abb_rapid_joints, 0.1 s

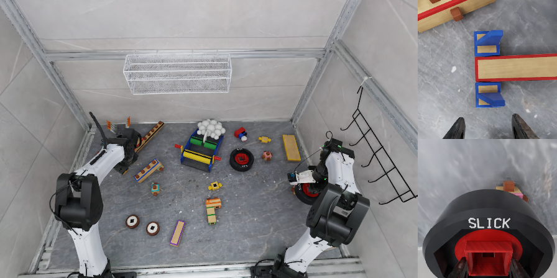R joints -30 105 85 -69 4 -112, 292 -490 103, -2 -8 -100, 99 -14 -1, 38. L joints -8 118 92 -52 -24 -62, 443 314 71, 24 38 -89, 84 -54 0, 45. Camera -67 -30 912, 61 -4 -79, -5 -100 2
T_ROB_R: MoveAbsJ [-30.2,104.7,85.3,-68.9,4.2,-112.4], vmax, fine, tool0;
T_ROB_R: g_MoveTo 38.5;
T_ROB_L: MoveAbsJ [-8.2,117.6,91.8,-52.4,-23.9,-62.4], vmax, fine, tool0;
T_ROB_L: g_MoveTo 44.8;

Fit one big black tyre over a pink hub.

T_ROB_R: MoveAbsJ [-30.7,103.6,83.6,-68.0,3.6,-113.6], vmax, fine, tool0;
T_ROB_R: g_MoveTo 0.0;
T_ROB_L: g_MoveTo 46.0;
